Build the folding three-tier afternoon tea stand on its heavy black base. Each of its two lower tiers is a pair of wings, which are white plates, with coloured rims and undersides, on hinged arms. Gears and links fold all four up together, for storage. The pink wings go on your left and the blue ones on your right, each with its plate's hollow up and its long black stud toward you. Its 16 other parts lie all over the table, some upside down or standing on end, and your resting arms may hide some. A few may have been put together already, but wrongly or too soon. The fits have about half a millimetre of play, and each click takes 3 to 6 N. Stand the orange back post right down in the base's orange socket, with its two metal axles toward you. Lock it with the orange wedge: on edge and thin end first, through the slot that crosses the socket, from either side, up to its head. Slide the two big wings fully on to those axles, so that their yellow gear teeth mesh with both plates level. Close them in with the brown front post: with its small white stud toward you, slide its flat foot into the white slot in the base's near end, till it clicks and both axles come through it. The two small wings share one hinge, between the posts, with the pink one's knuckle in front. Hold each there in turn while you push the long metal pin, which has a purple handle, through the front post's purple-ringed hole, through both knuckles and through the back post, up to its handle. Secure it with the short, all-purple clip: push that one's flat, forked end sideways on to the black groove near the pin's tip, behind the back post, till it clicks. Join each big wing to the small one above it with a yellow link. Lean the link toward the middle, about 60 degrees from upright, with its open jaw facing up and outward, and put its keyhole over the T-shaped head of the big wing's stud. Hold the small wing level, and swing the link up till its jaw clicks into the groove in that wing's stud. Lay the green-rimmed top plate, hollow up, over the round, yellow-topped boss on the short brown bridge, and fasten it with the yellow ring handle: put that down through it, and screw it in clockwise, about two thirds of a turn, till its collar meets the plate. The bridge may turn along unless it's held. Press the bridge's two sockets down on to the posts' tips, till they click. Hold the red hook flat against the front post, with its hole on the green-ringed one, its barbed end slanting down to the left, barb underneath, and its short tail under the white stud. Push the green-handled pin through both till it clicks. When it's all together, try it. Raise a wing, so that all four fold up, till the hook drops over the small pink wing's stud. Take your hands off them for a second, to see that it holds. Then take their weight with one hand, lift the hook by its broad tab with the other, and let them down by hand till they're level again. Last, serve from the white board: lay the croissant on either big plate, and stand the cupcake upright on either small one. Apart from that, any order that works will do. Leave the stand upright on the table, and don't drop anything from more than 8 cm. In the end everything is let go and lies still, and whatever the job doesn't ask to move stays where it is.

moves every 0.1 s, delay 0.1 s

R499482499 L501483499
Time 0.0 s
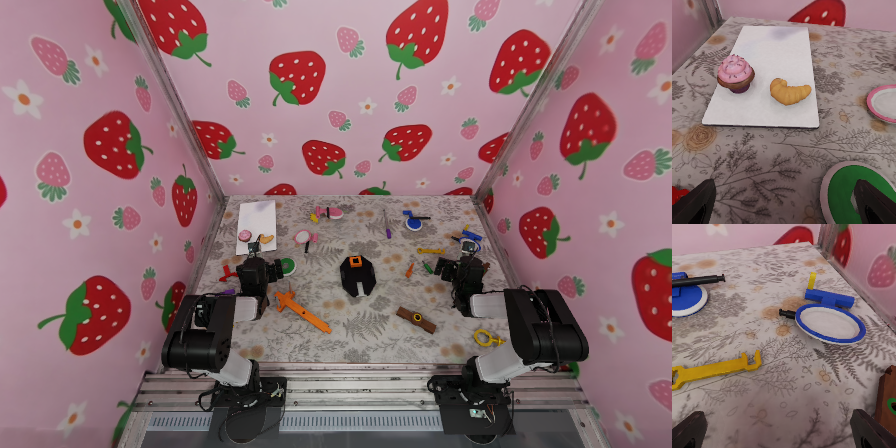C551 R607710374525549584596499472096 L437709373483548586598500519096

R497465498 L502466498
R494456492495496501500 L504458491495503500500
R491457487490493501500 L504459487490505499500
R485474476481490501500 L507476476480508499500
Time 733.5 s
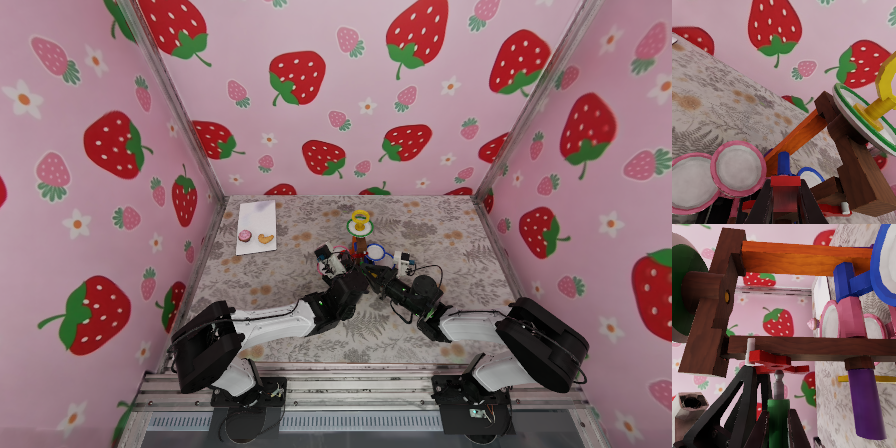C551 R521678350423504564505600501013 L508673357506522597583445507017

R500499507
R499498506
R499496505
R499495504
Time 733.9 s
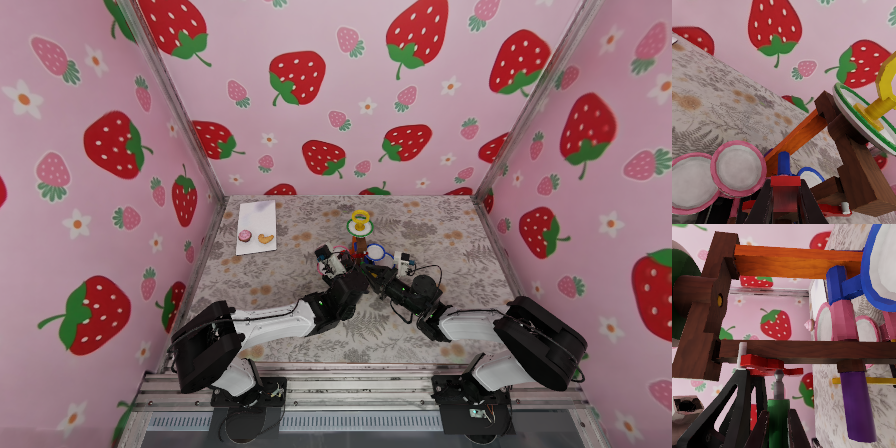C551 R521679351424505564506600500013 L508673357506522597583445507017

R498495504
R499495504
R498495504
R499495504
R500496503
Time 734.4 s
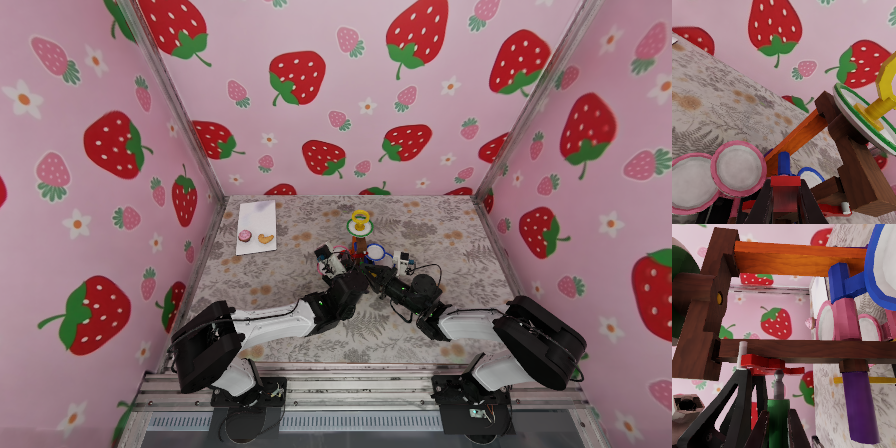C551 R521679351422505563506600500013 L508673358506522597583445507017

R501496503
R501497503
R501497503
R501497503
R501497503
R501498503
R501497502
R501497502
R501498502
R501498502
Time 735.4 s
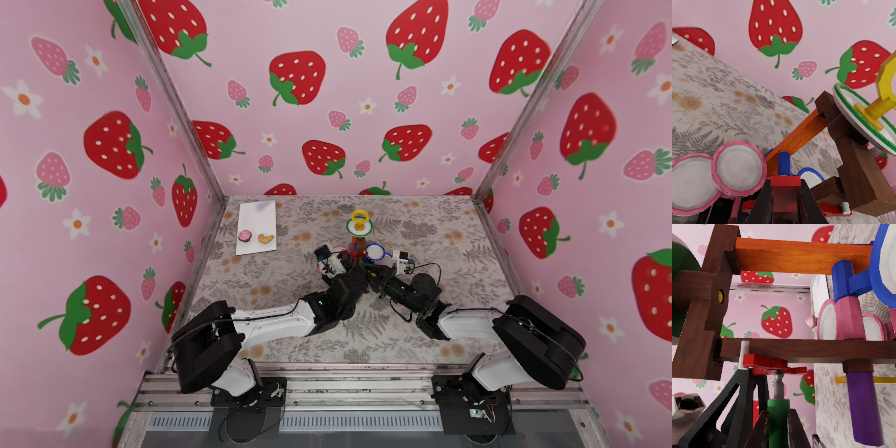C551 R520679351422504562506600500013 L508673358506522597583445507017

R501498502
R501497499
R501497495
R502496493
R502496490
R502497490
R501501488
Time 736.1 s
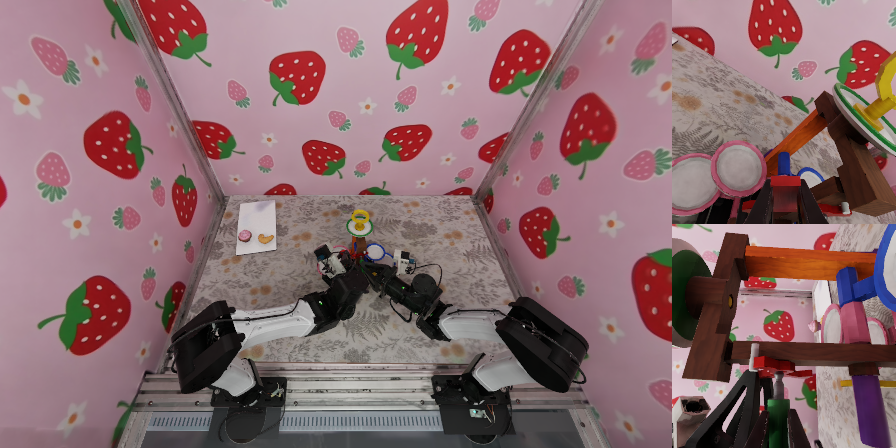C551 R521677351424503565505600501013 L508673358506522597583445507017

R501502491
R502502493
R501502494
R500502493
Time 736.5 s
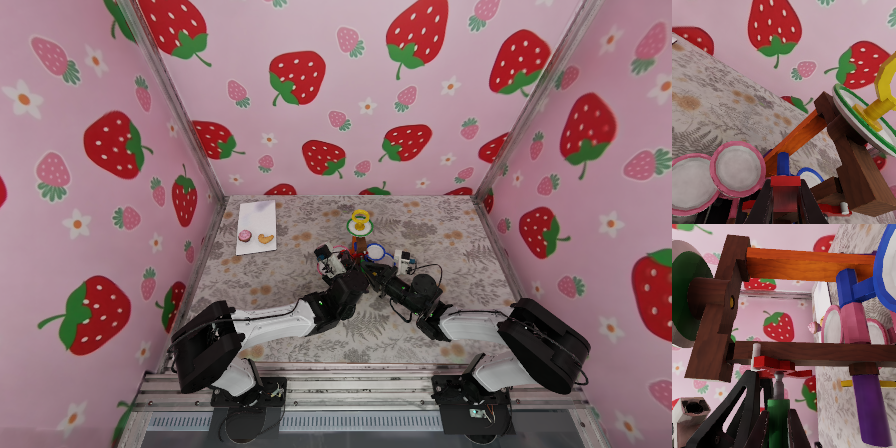C551 R521677351424504565505600500013 L508673358506522597583445507017

R500501494
R500501495
R500501495
R500502496
R500502496
R500501496
R499501496
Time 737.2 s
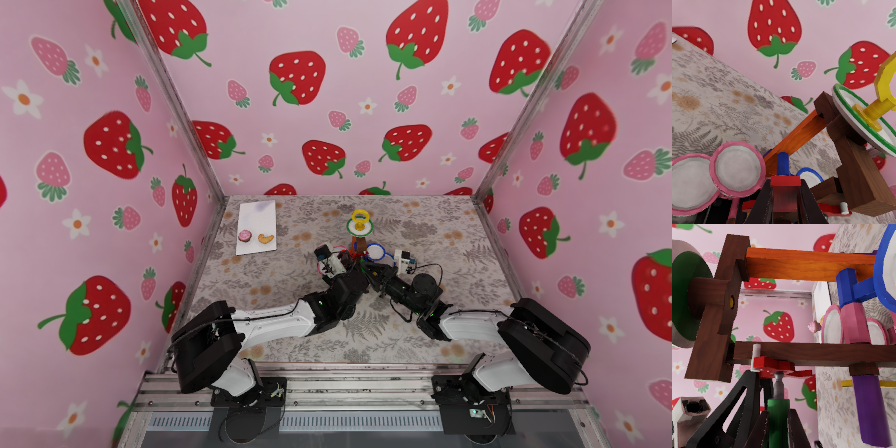C551 R521677351424504565505600500013 L508673358506522597583445507017

R499502496
R500501496
R500501496
R499501496
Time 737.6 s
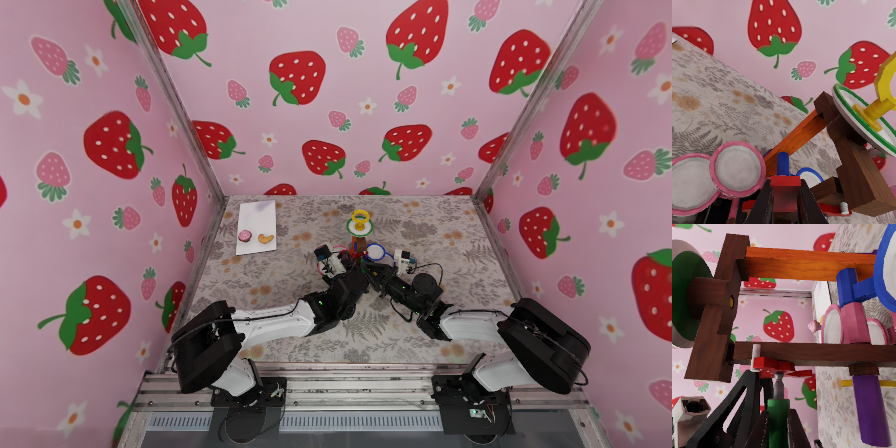C551 R521677351424504564505600500013 L508673358506522597583445507017

R499501496
R500501497
R500501497
R500501497
R500501497
R500501497
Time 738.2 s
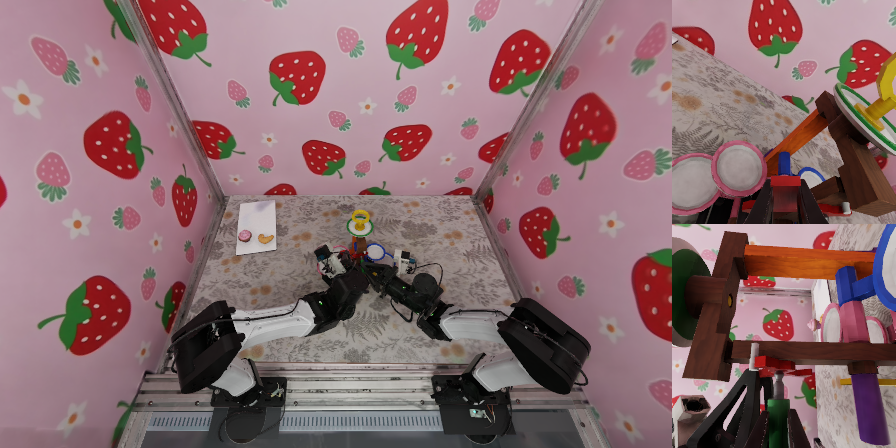C551 R521678351423504564505600500013 L508673358506522597584445507017

hold
L501498500
R500503499 L501496500
R500505499 L501496501
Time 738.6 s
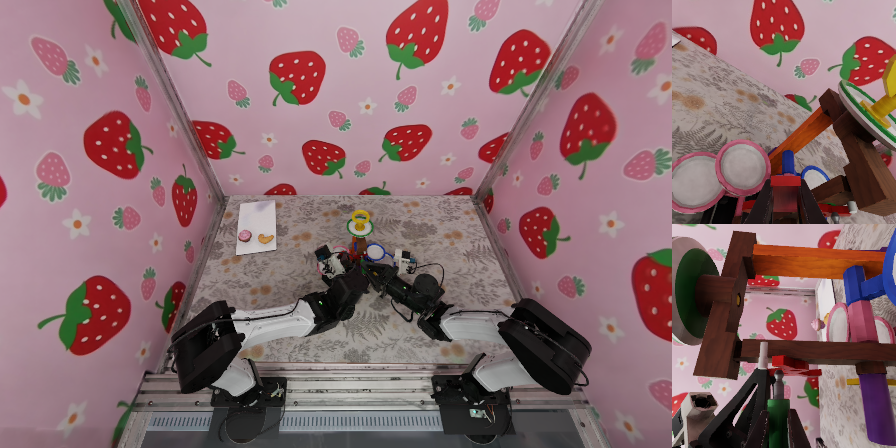C551 R521676351423502564504600502013 L508674357505523597584447508017

R500506499 L501496501
R499505499 L501496501
R499505500 L502496500
R500504500 L501497500
R500504501 L501497500
R500504501 L500498501
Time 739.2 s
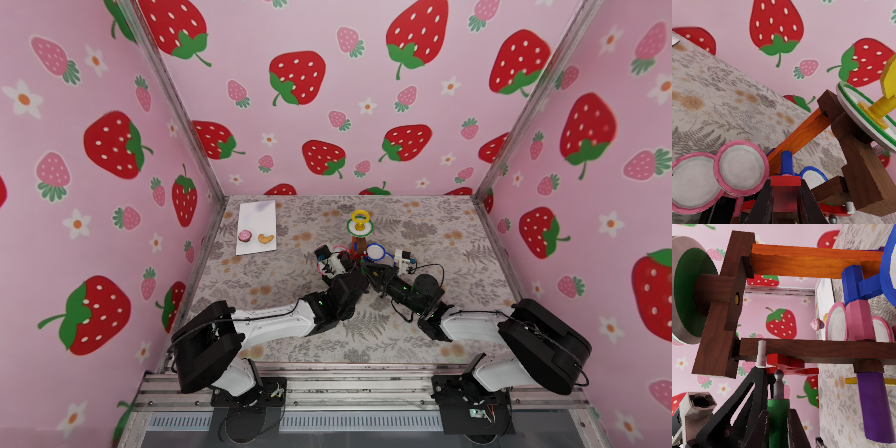C551 R522677350423502564504600502013 L508673358506523597584446508017

R500503501 L500498501
hold
hold
hold
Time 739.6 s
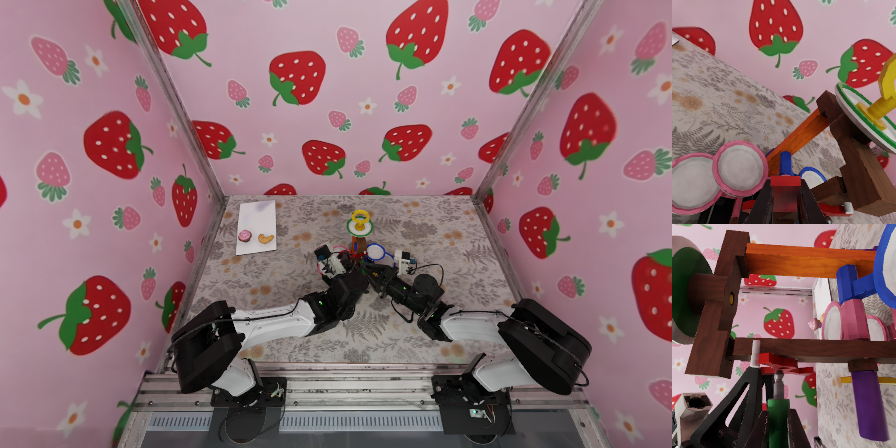C551 R522677350423504564505600501013 L508673358506522597584446508017

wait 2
R499502498
R498504495
R498505494
R498507492
R499504494
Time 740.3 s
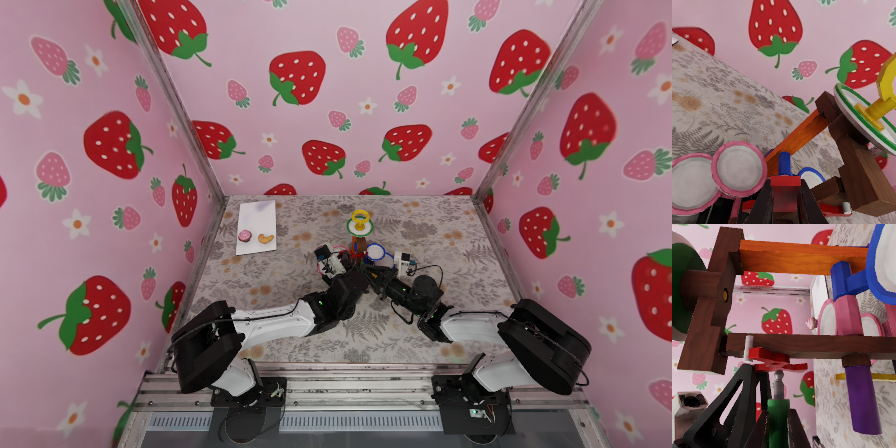C551 R521679349423505564506600500013 L508673358506522597583445507017

R499503496
R500500500
R500499502
R500499503
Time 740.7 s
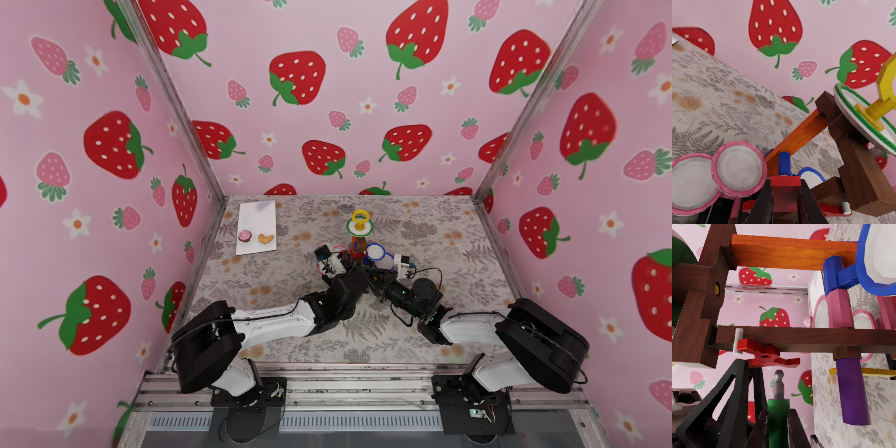C551 R521680349423505564506600499013 L508673358506522597583445507017

R500498503
R499497503
R499496503
R499496504502499502490
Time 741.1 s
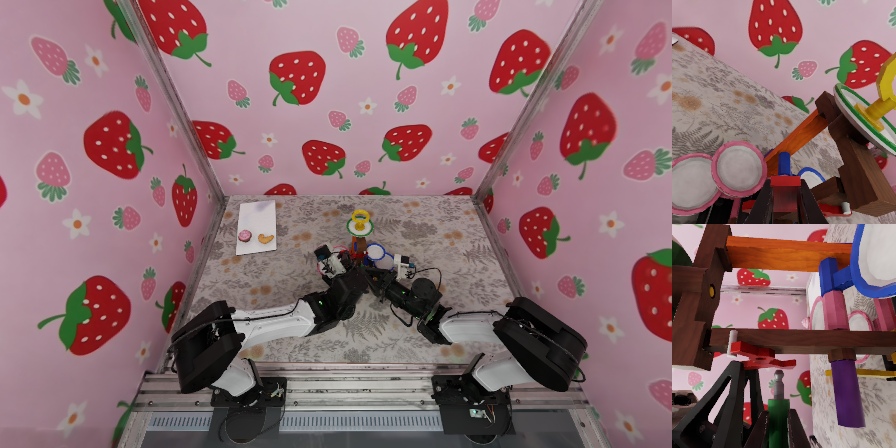C551 R521681349424506564507600499013 L508673358506522597583445507017

R498495504502499502490
R498494503503499502490
R497492502503499503490
R497491501503499503490
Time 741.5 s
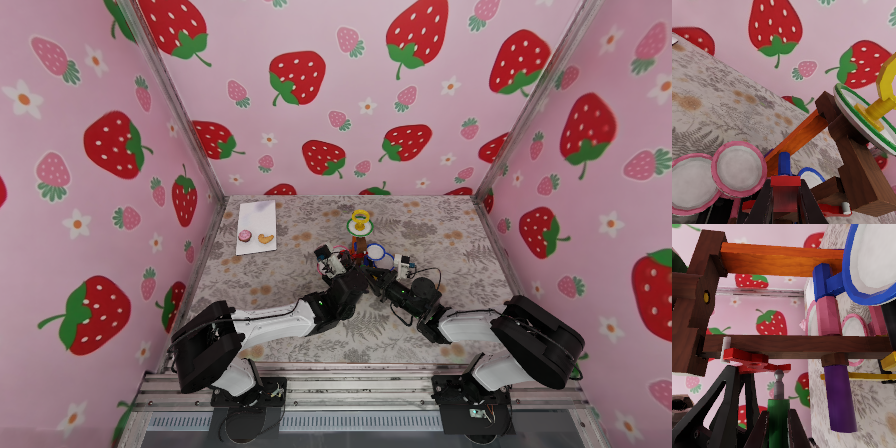C551 R522682350424507565507600498013 L508673358506522597583445507017

R497492501503499502490
R498492501502499502490
R497493501502499502490
R498494501
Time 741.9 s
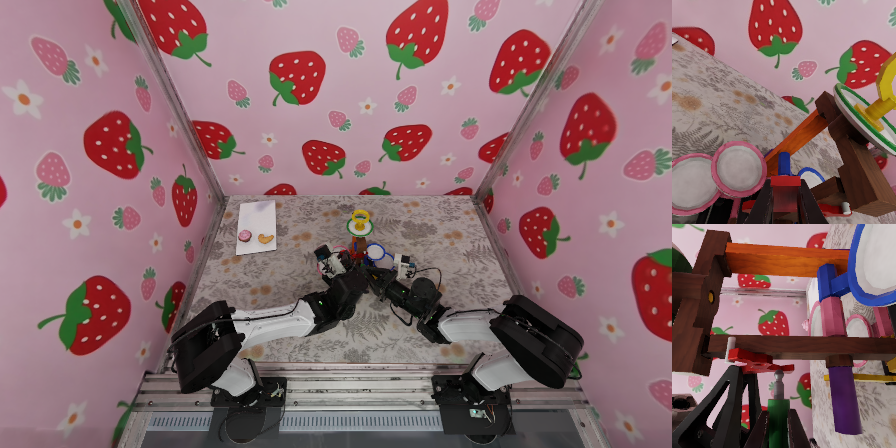C551 R522681350424505565506600500013 L508673358506522597583445507017

R498496501
R499498500
hold
hold
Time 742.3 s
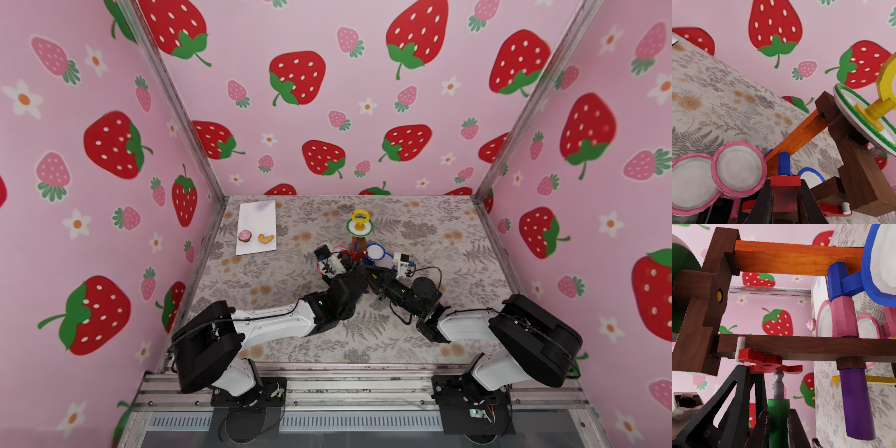C551 R521680350423503564505600501013 L508673358506522597583445507017

hold
R500499498
R500497495
R500495493
R501494492
R501496495
R502501499
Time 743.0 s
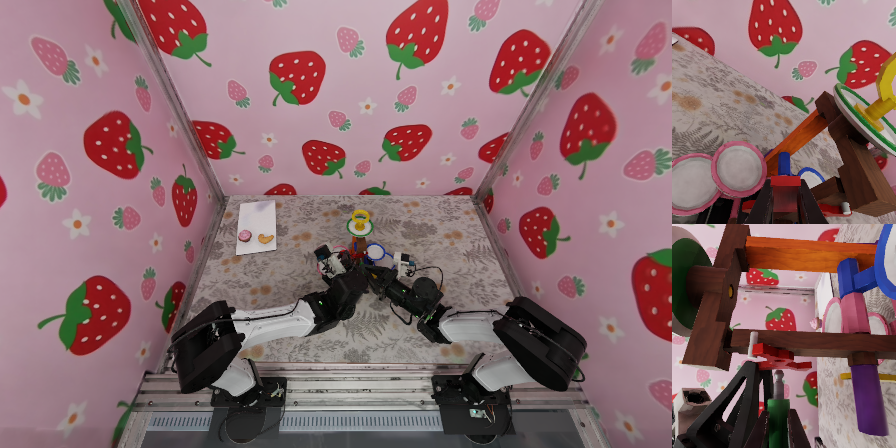C551 R521677349423501564504600503013 L508673358506522597583445507017

R502505502498501498490
R501505502
R501504503
R501504503
